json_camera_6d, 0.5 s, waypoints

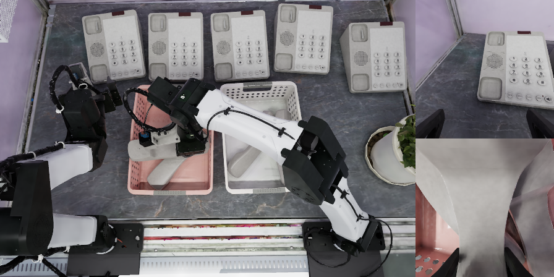R -57 22 769, -14 42 90, -18 -90 40, 48. L -314 -144 785, -28 -73 63, 96 -26 12, 93. Camera 796, -1 -30 -95
{"right": {"position": [-0.057, 0.022, 0.769], "rotation": [-0.973, 0.109, -0.205, -0.184, -0.900, 0.395], "gripper": 0.048}, "left": {"position": [-0.314, -0.144, 0.785], "rotation": [-0.080, -0.634, -0.769, 0.957, -0.265, 0.119], "gripper": 0.093}}

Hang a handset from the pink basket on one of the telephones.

{"right": {"position": [-0.063, -0.014, 0.700], "rotation": [-0.929, 0.133, -0.346, -0.264, -0.893, 0.366], "gripper": 0.004}, "left": {"position": [-0.314, -0.148, 0.783], "rotation": [-0.099, -0.624, -0.775, 0.958, -0.269, 0.095], "gripper": 0.093}}
